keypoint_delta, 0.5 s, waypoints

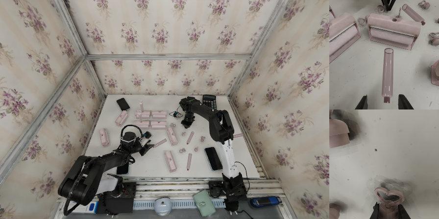R 173 857 543, 1 100 0, 54 0 84, 21. L -79 808 384, 69 53 49, 58 0 -82, 36. Camera 875, 1 77 63, 100 -1 0

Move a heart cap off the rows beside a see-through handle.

R522440498502499506498499495 L449451530493516504452523519
